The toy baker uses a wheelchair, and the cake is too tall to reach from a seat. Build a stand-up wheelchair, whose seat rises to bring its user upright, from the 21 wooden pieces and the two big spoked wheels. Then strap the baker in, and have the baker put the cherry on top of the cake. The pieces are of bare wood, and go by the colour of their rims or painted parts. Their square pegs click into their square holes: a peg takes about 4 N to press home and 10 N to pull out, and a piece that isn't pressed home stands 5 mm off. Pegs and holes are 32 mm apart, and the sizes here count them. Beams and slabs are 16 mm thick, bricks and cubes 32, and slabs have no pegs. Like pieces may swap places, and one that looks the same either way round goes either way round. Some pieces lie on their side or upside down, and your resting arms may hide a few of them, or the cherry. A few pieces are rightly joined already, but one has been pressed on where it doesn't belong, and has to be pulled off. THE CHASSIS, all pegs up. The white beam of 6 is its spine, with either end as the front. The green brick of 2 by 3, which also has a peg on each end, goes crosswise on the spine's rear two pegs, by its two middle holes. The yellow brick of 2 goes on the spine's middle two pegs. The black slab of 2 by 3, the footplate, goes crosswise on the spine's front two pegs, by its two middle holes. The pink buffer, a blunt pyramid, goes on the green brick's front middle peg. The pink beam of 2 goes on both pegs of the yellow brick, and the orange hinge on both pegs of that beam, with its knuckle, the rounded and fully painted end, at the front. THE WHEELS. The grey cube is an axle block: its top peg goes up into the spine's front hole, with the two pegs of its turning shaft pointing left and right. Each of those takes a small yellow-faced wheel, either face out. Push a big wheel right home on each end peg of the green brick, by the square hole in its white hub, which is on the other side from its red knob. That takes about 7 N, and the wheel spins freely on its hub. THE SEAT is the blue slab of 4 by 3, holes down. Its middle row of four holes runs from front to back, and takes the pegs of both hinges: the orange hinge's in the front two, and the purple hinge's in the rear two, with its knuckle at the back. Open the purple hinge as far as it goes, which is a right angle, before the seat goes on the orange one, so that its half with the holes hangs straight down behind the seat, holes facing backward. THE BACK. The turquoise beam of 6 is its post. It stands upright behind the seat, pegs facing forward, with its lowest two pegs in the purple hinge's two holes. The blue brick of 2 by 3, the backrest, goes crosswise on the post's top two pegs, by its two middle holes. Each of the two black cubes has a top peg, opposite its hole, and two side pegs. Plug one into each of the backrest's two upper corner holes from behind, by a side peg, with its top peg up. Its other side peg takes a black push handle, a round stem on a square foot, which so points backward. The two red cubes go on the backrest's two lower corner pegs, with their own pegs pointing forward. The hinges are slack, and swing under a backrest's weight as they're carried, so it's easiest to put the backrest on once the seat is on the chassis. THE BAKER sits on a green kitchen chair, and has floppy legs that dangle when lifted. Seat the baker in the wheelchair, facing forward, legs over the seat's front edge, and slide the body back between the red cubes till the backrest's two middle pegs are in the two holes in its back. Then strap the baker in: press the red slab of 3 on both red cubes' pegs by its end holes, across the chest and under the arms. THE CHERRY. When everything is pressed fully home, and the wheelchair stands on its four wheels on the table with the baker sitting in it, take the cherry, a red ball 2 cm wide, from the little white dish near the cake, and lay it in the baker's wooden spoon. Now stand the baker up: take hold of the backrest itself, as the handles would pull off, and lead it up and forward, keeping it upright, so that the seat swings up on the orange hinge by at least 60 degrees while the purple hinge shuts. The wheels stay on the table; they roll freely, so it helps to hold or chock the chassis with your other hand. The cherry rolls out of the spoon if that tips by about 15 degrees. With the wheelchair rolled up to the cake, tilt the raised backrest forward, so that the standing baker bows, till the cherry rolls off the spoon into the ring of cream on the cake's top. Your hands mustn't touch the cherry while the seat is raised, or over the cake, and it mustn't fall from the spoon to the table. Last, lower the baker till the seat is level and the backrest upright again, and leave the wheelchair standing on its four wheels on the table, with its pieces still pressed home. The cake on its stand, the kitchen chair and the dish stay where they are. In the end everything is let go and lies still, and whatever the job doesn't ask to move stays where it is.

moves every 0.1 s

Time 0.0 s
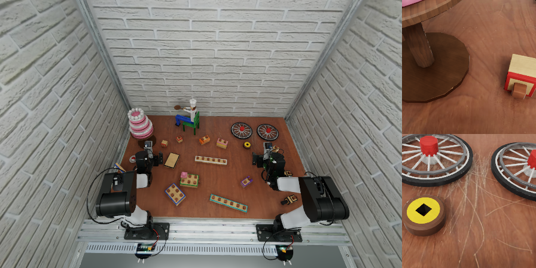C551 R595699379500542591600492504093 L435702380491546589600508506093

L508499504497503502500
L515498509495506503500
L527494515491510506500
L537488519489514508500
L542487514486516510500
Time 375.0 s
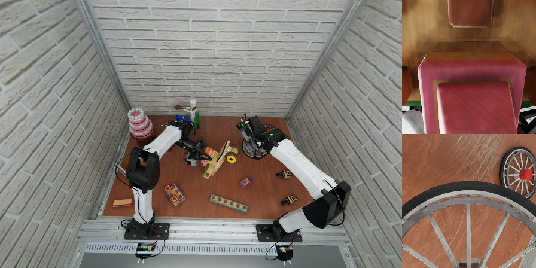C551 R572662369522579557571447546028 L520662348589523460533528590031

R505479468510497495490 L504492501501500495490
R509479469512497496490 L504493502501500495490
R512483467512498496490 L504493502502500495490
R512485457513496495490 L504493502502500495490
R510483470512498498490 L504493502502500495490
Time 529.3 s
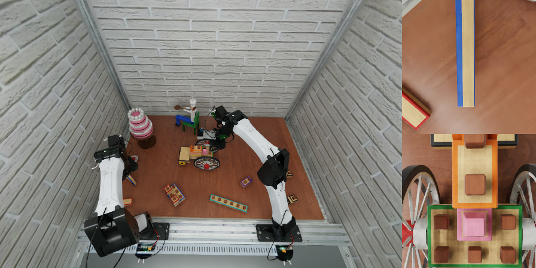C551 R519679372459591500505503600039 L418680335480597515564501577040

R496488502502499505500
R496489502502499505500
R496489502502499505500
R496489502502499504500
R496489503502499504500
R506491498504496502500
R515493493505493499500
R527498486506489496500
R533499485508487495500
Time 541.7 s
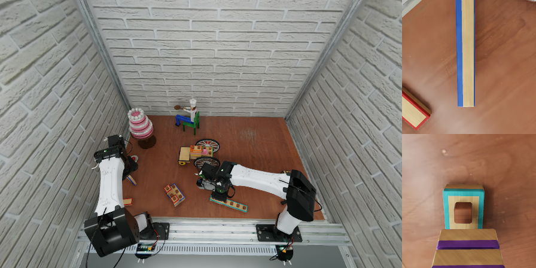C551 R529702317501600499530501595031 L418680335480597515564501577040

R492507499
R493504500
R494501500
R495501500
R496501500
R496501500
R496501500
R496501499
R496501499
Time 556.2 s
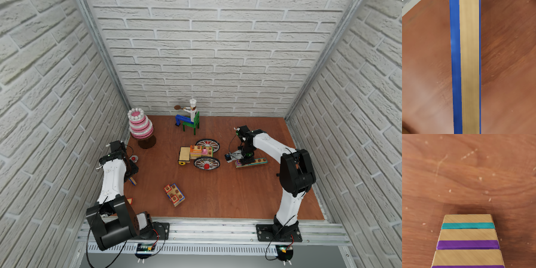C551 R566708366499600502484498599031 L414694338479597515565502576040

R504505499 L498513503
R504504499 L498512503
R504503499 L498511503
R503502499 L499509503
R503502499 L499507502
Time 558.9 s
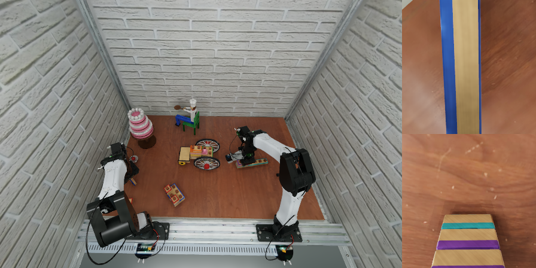C551 R568709365500600500483500599031 L414698339480597515565502576040

R499504500 L499505499
R499505500 L499504500
R499504501 L499500502
R499503501
R499502502
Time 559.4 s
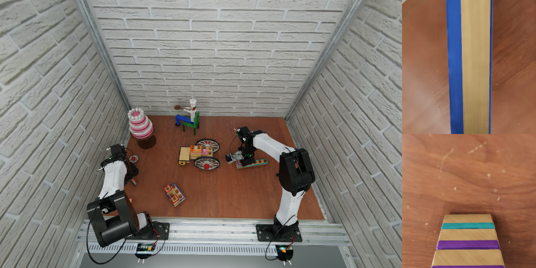C551 R568709365500600500483500599031 L413700338480597516565501576040

R499502502
R499502502
R499502502
R499502502
R499502501
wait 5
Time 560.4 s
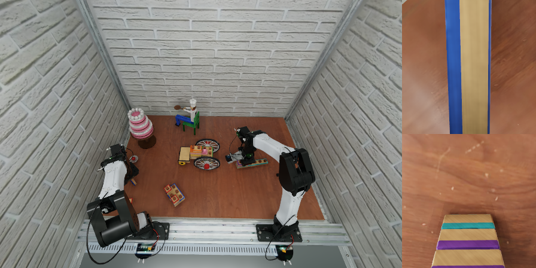C551 R568710365500600500483500599031 L413700338480597516565501576040

hold
hold
hold
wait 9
R498500500500500500519 L500500500500499500460
R499500500500500500519 L500500500500499500460
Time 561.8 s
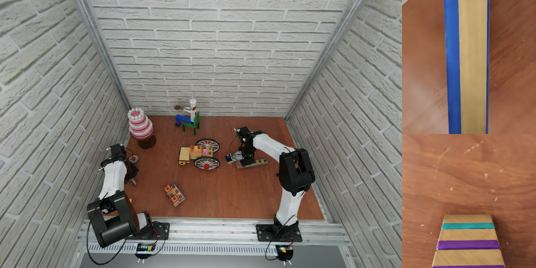C551 R567710365500600501483499599040 L413700338480597516565501576016

R499500500500500500517 L500500500500499500483
R502499500 L500500500500500500486
R503498499 L500500500500500500485
R503498499 L500500500500500500485
R504486499 L500488500
R504474499 L501475501
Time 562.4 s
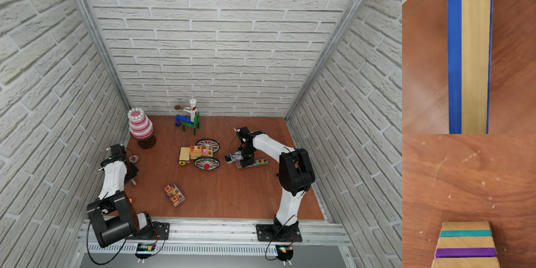C551 R567710365498600500483499599049 L414699338481597515565501576015

R506460498499504499500 L505466506500505504490
R507450497499508501500 L509461513502511508490
R510457492498515504500 L515471515501516513490
R513465487497520506500 L518480516500519515490
R514474486496524507493 L517485517500519517490
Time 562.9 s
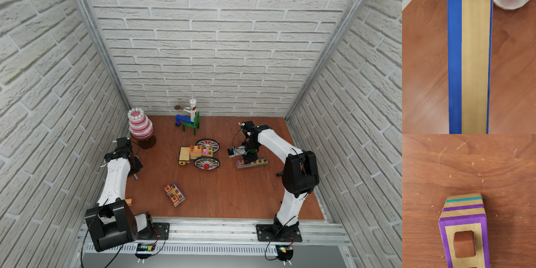C551 R568699365493600500497500600047 L420690343475595521576505564015

R512479486496525507493 L515485518502519518490
R512483485495525508493 L516482520504519519490
R512483485495525509500 L517481522506519520490
R513481487496525509495 L519481522507518520490
R512480488497525510500 L520481521508518520490
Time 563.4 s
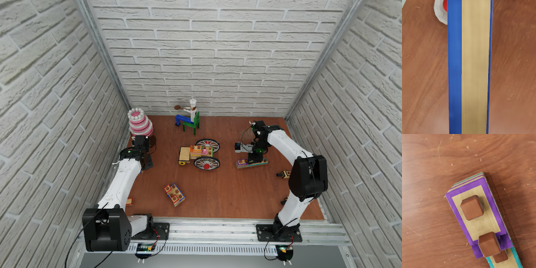C551 R573696362481598498527507596038 L430685350466588533589519541015

R510480488498524510495 L522480519509517519490
R509480489498524510500 L524479519510517519490
R507481492499524511500 L526477518512517519490
R506482494499524511500 L528476517512517518490
R506483495499524512495 L530474516513517518490
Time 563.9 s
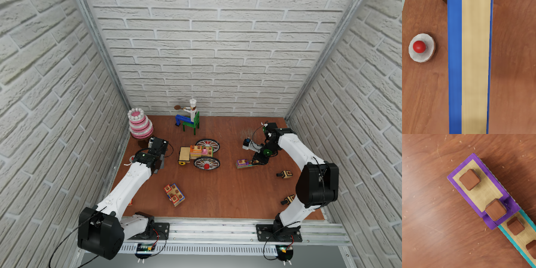C551 R578692358468595501553517583033 L444680354462577551592534517015

R505482497500524512495 L531473517514516517490
R504482497500524512494 L532475522514516517490
R504483498500524511500 L532477526514516517490
R502485499501517508500 L521482523511510513490
R502486500501517508500 L523485525510510514490
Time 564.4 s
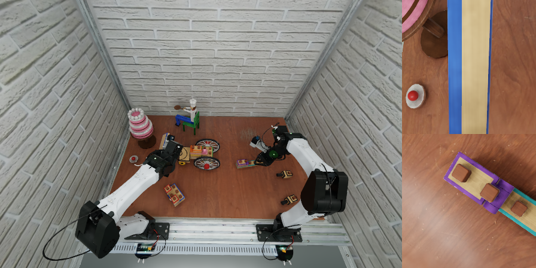C551 R580689356458590508571527565027 L457675360465565567588548500015

R502487499500518509500 L528485526510511515490
R502488499501515507500 L527485523510510512490
R503487500501516508495 L532482522511511512490
R502486501501516508495 L534479523512511512490
R503487501501514507500 L532480520512510511490
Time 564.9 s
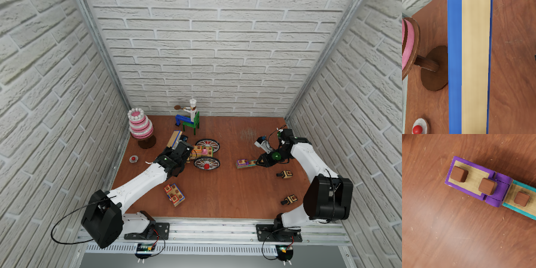C551 R581688354451586514579536549022 L469674366468556576578561488015

R503487501501513506500 L536479520512510511490
R502488501501512506500 L539476519513510511490
R502489500501510505500 L537477517513509510490
R501490501502507503500 L541476515513509509490
R501490503503504501500 L543473513515509509490
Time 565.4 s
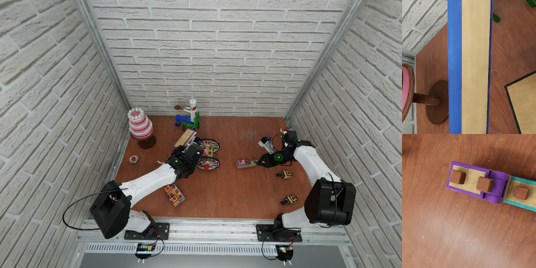C551 R581687354448583518582543539022 L482672369474546585565573480015

R501491503503502500500 L542474511514508508490
R501491503503501500500 L545475508514508509490
R501491502504501500500 L545474505515507509490
R501492502504501499500 L546474503515507508490
R502492502503501499500 L546476499514507508490
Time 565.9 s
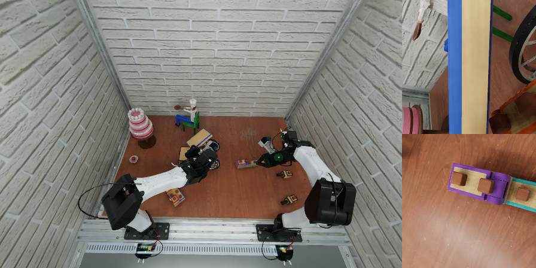C551 R581687354447583518582543538022 L499671369482535592550584478015

R502491502503501499500 L546476497514506507490
R502491502503501499500 L548476495514506507490
R502491502503501499500 L535478497512503503490
R502491502503501499500 L535484500511503503490
R502491502503501499500 L537488501511503504490
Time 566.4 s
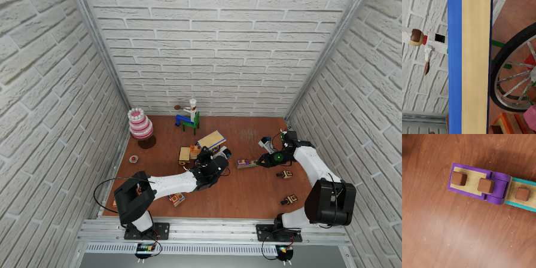C551 R581687354447583519582543538022 L513669366489525596536591481015

R502491503503501499500 L547494500511505505490
R502492502503501499500 L538493499509504503490
R502493502 L536493500510504502490
R502495503 L537494501510504502490
R502495503 L545500500511505503490
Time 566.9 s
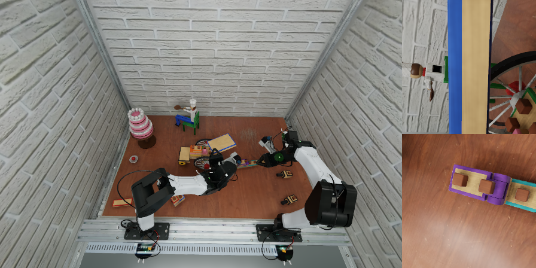C551 R581686354448583520582543538022 L526674366495518598522596484015

R502495502 L537498498509505501490
R502495503 L535500495509505501490
R502495502 L535500493510505501490
R501495502 L541507491511506503490
R501496502 L533505492509504501490
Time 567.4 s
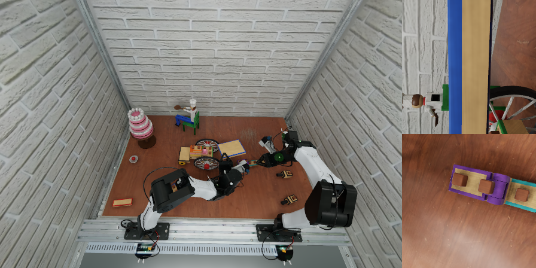C551 R581686354448583520582543538022 L539683364502511599507599489016

R501496502 L529505490509504501490
R501495502 L525501490509503499490
R501496502 L526504489509503498490
R501495502 L524507488508503499490
R501495502 L518503491506502498490
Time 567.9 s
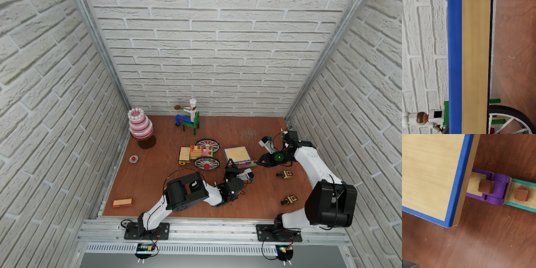C551 R581686354448583520582543538022 L546690361507506600498600495016

R501496502 L513499494505501496490
R501495502 L510498495505500494490
R501495502 L509501495504500493490
R501496502 L508505495503501494490
R501495502 L508505495503501494490
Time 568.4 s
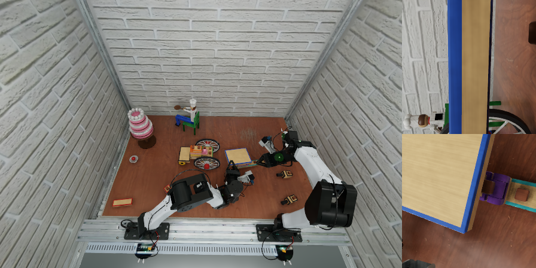C551 R581686354448583520582543538022 L548693360508503600496600498015

R501495502 L508504495503501494490
R501496502 L509505494503501494490
R501495502 L509504494502501494490
R501496502 L509500495502501494490
R501495502 L508496495502501494490
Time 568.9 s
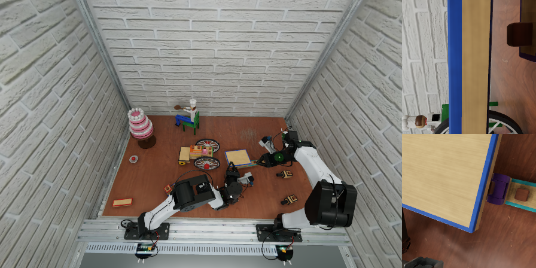C551 R581686354448583520582543538022 L548696359508502600495600498015

R501496502 L508496496502501493490
R502495503 L507496496502501494490
R501495502 L507497496502501494490
R501496502 L507497496502501494490
R501495502 L507497496502501494490
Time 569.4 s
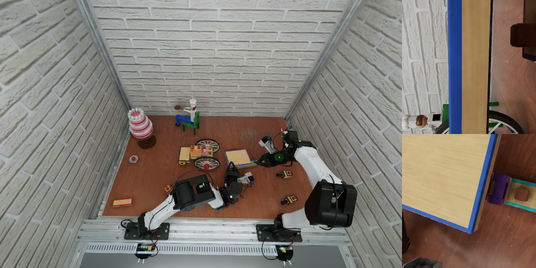C551 R581686354448583520582543538022 L548695359508502600495600499015

R501495502 L507497496502500494490
R501495502 L507498496502500494490
R501496502 L507498496502501494490
R501495502 L507498496501501494490
R501496502 L507498496501501494490
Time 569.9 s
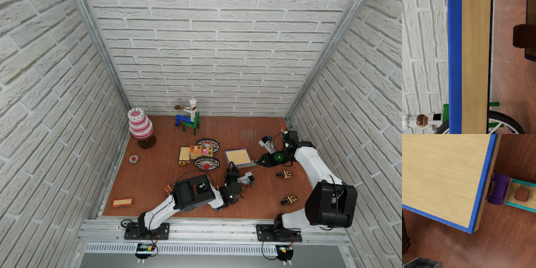C551 R581686354448583520582543538022 L548695359508501600496600499016

R502497502 L507499496501501495490
R501497502 L507499496501501495490
R501497502 L507499496501501494490
R501497502 L507499496501501494490
R501497502 L507499496501501494490
R501497502 L506499496501501495490
R502497502 L506499496501500495490
R502497502 L506499496501500495490
R501498502 L506499497501500495490
R501498502 L505499497501501495490
R501498502 L504499497501501495490
